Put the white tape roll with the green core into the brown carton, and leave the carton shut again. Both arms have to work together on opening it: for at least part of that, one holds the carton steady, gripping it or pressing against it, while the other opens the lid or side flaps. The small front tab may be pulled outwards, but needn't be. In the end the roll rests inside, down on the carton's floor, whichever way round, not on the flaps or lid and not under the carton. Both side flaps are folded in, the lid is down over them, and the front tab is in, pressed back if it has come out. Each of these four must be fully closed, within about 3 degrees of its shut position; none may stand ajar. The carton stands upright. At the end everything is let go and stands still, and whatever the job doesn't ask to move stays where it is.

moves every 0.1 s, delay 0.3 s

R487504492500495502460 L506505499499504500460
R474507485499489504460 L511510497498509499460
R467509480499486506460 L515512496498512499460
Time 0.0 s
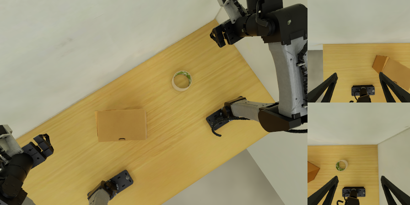C583 R555662331477590538585500552093 L404661237477588541585498552093

R462506477499484508460 L518511497499515499460
R460505476500484509460 L521509497499516500460
R460505476500485509475 L521509497500516500474
R460506476499484510492 L521510497500517499491
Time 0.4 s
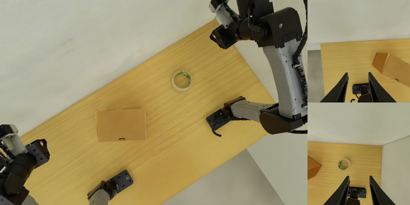C583 R549665327472590534580502560035 L406665236481590539588498547036

R459506477499485510500 L521511497500518499500
R460505478499485510500 L521510498500517499500
R459504477499484510500 L522511498500517499500
R459504476499484511500 L523511497500518499500
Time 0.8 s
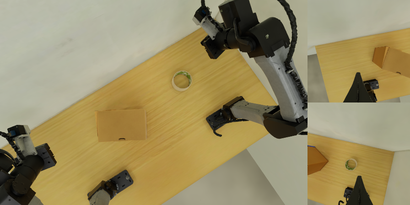C583 R537668320462588527568507573000 L411669235487591539594498535000

R460503476499485511500 L522511497500517499500
R459504475499484511500 L522511497500517498500
R458503476499484511500 L523512497501518498500
R460503477499484510500 L522511496501517498500
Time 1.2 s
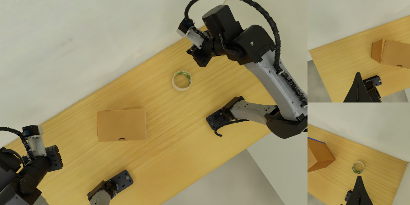C583 R525672314452586519555512583000 L416673234494592538598498521000

R459504477498484510500 L523511496501517498500
R457507476497483510500 L523511497502518498500
R458508476497484509500 L523512497502517497500
R458508476497483509500 L523512496502517497500
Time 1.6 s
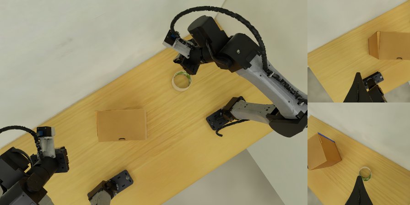C583 R514674307443582510539516591000 L421678232501593537600497507000

R457507475498482510500 L524511497502518497500
R459507476498482510500 L523510497503517497500
R458507474498482509500 L524511497503517497500
R457506474498481510500 L524512496503517497500
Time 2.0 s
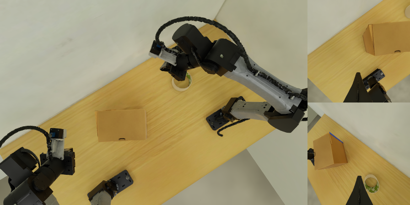C583 R502677300438578499524520595000 L426682230508593535600494492000

R459506474498482510500 L523511497503517497500
R459505474498481510500 L522511497504517496500
R458504473499481511500 L522511497504517496500
R459503473499481510500 L523511497504517496500
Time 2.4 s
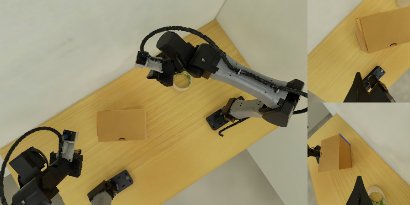C583 R490682293434574487507523597000 L432687228515593533597492477000

R458500473499480511500 L524511497505517496500
R456496473499480513500 L524511497506517496500
R458496473498481513500 L523511497505516496500
R459498472498480512500 L521510498505515496500
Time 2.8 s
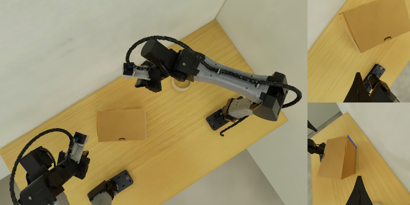C583 R479687286434571474490525596000 L437692227523593530592489463000

R460498472498480512500 L520509500505514496500
R461498473498481511500 L518509500505512496500
R472496478498485509500 L515505501505509496500
R477496480498487508500 L513504502504508497500
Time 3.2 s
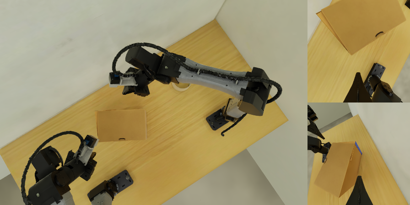C583 R467690280434565463472525593000 L442696225529592528586488450000

R481496483498489507500 L512504503504507497500
R481497484499489507500 L512505502504507496500
R483500484498490506500 L510505502503505496500
R486500486498491505500 L509503502503505497500
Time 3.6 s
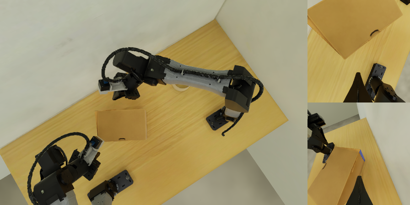C583 R458691275435561454460524588000 L445699225532591527581488443000

R488499488498493504500 L509502504503504497500
R488499490499494504500 L508503504503503497500
R489500490499495503500 L508504505502502496500
R489501490498495503500 L507504505502502496500
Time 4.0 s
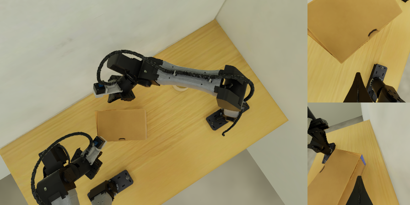C583 R454693273436559450454523586000 L446701225534590527579488440000

R491502491498496502500 L507503506501502496500
R493500492498496502500 L507502504501501496500
R495497493498496502500 L507501502501501496500
R495496493498496503500 L506500501501500496500
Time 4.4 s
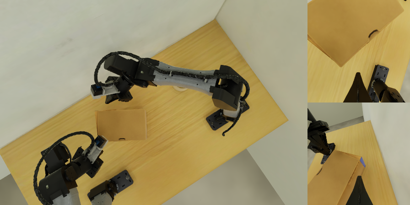C583 R451694272437558449452522585000 L447702226534590527578489438000

R496496493498496502500 L506500500501500496500
R497497492498497502500 L507500500501500496500
R497498493499497501500 L507500500500500496500
R499499495 L506499500500500497500
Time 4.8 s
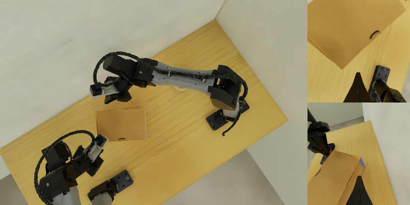C583 R451694272437558449452522585000 L447703227534590527577490437000

R499499498 L504498500
L502499500
hold
hold
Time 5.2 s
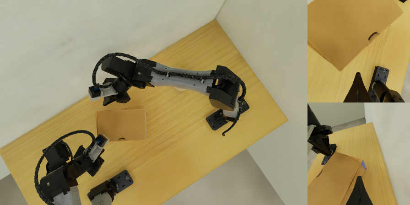C583 R449693270437556446449522583000 L448703227536589527577488437000

hold
R501502501
hold
hold
hold
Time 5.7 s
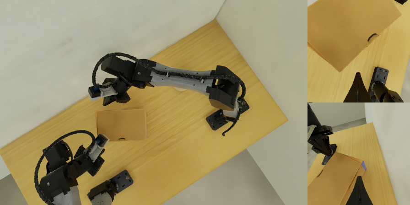C583 R449693270437556446448522583000 L448703228537589528577487437000

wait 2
R498510496 L500501505500499500500
R495521491500499500500 L499503510
R494526490 L499503514
R495528490 L497502518
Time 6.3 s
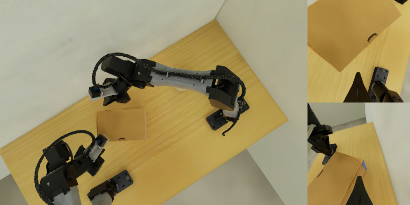C583 R450694270438556446449522583000 L448703228537589528577487437000

R496520492 L496499519502498501500
R496509492 L494497519503498502500
R497504493 L494496518503498502500
R498504494 L494496516503498502500
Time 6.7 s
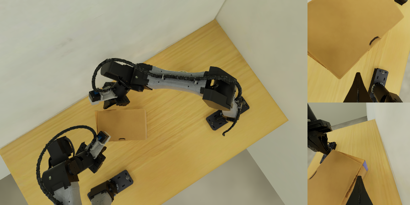C583 R449700268439557444447523582000 L450704230539589525576484437000

R500505497 L495495512503499502500
R501505497 L495494510503499502500
R502505497 L494491510504499503500
R502504497 L494488509504499503500
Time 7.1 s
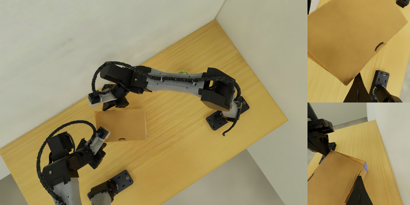C583 R447701266438556444446522582000 L449704233539589525577484438000

R502503496 L495485509504500503500
R501500496 L495483509503500503500
R501498496 L495482510503500502500
R502497497 L495481510503500502500
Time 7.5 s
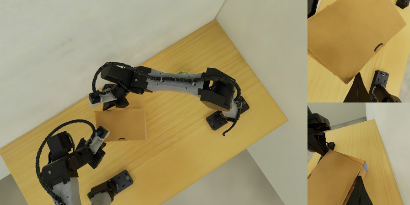C583 R447702266438556446448522582000 L449703233539589525577484439000

R502497497 L495480511503500502500
R502497497 L495479513504500502500
R502496497 L495483511504500502500
R502496497 L495488509504500502500
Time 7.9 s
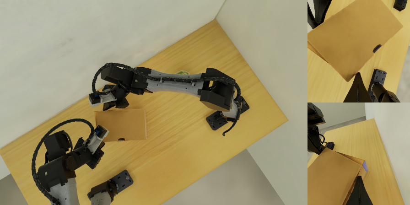C583 R447703266438557446449522583000 L449698234539589525577483439000

R502496497 L495491504504499503500
R501496498 L496492501504499503500
R501496499 L495491499504499503500
R501496500 L495491498504500503500
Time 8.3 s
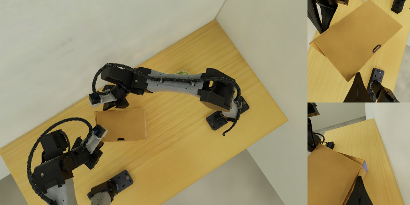C583 R447703266438557446449522583000 L449694234539589525577483439000

R500496502 L496492496504500502500
R499497503 L495492495504500502500
R499498504 L496492494503500502500
R498499505 L498494495503501502500
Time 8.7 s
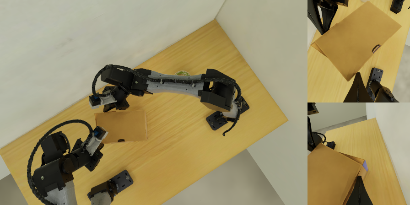C583 R448703265439557445448523582000 L450693233539589525577484439000

R498499505 L498495498502501502500
R498499505 L497496500503501502500
R498499504 L497496500
R498499503 L497496501
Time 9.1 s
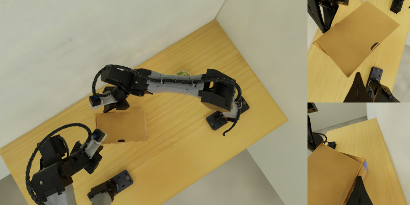C583 R448702264439557445447523582000 L449692231538589526578485439000

R498499502 L497496501
R498499502 L497497501
R498499501 L497497501
R499499501 L498498501
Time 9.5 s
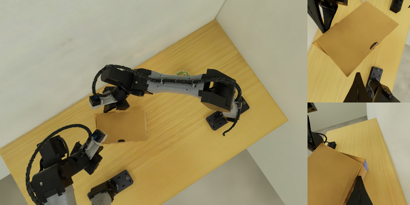C583 R448702264439557445447523582000 L449692231538589527577485438000

R499499501
R499499501
R499499501
R499499501
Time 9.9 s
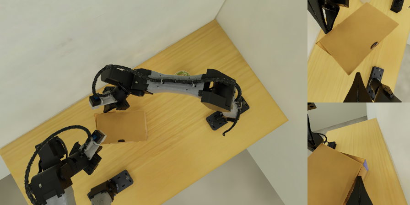C583 R448702264439557445447523582000 L449691231537589528577487438000

R499499501
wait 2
L500503498506497497500
L500506497513495494500
L501510495519494492500
L503511497521495490500
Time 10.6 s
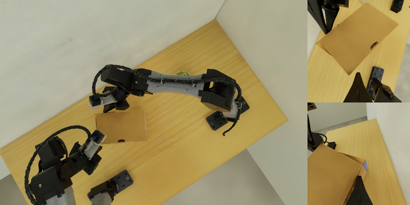C583 R448702264439556445447523582000 L448691231537588529578488438000

L504510501523496490500
L504508502525497489500
L505507502526497490500
L505506502527498490500
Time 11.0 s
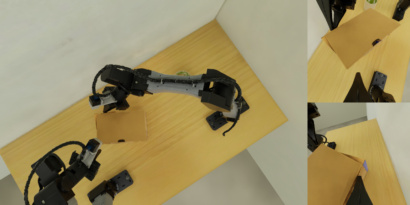C583 R448702264439556445447523582000 L447694228538580546583492445000

L506505501527499490500
L506504500528498490500
L508502507521500493500
L509500514514503495500
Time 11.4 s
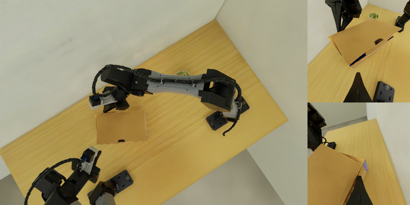C583 R448702264439556445447523582000 L446698227539564566588497452000

L508497520509504498500
L502498522505501497500
L499499523507498493500
L497499525510497489500
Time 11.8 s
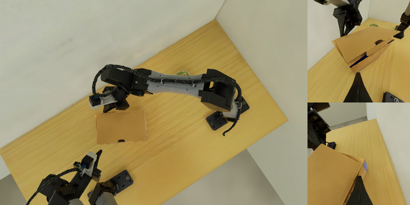C583 R448702264439556445447523582000 L447699229541550576588501452000

R500500500498500500500 L497494521513497487500
R500500500495500500500 L498486517515499488500
R500500500493500500500 L498471517514500490500
R500501498492500499500 L500462518511501491500
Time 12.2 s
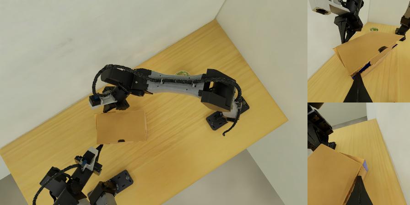C583 R448702264439556445447523582000 L448699235542544580588503452000

R502504496493499498500 L501469514508501493500
R503506495492499498500 L500465519502499488500
R503508495491499497500 L499466523496496482500
R503510496492499497500 L498464532492495478500
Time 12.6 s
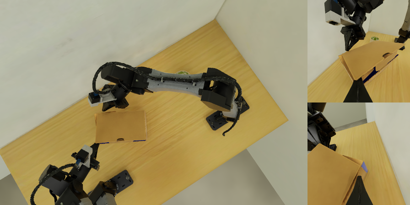C583 R447700266437553444448525582000 L447693239544532584589501454000

R503511496494499497500 L494466538489492477500
R504513496496498496500 L491478531491491482500
R504514496497498496500 L489484535490490482500
R504515496497499496500 L489487540490489481500
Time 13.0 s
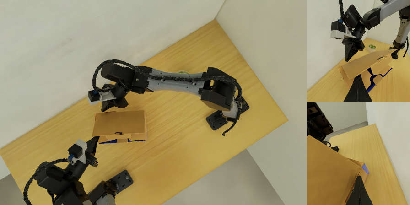C583 R447699265436550441448528580000 L449682245548527583587487453000

R504515497497499496500 L491486535493491486500
R503514498498499496500 L491488530494490485500
R501510499 L490492525492489483500
R500508499 L489493521492489481500
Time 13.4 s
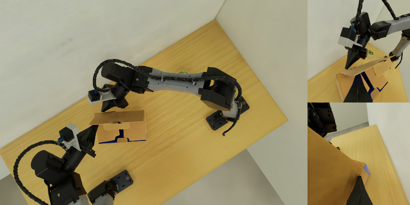C583 R447699265437549440447530579000 L448678255550528582585464461000

R500504499 L487497518490490479500
L491499498492491483540
L498498480494493488540
L502497473496496493540
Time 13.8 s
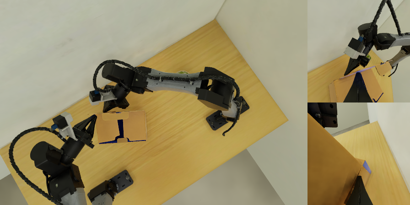C583 R448702264438549438447533579000 L446678261548528583579445473000

R505496505 L510503479491497490516
R510493510 L514512489485497485509
R522489516502503499500 L513515496483496485500
R533484520503506498500 L510511498484495487500
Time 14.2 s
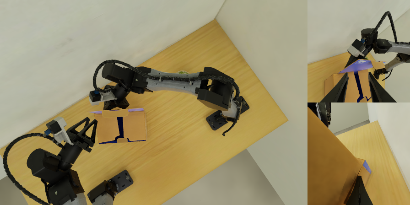C583 R448702264439549438448533579000 L445675256544528585574436482050

R541478520505508497500 L507506500486494490500
R531473516506507500500 L503503501490494493500
R530478519508510498500 L503503501490494493500
R534489522508512495500 L504504501488493492500
